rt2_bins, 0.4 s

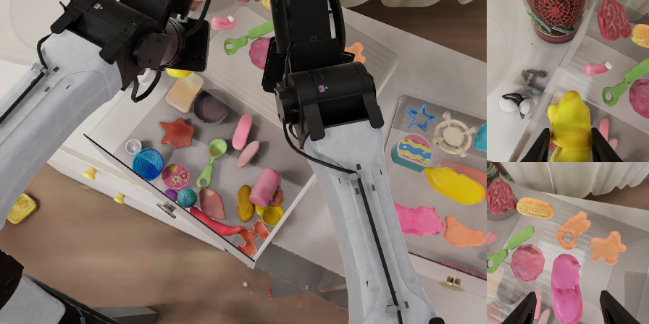R 487 67 192, 59 16 -79, 22 -98 -3, 63. L 446 243 184, 50 12 -86, 28 -96 3, 42. Camera 153 7 779, 27 13 -96, 43 -91 0

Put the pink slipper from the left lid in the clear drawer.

0 128 128 128 128 129 128 84 128 128 128 128 128 128 255
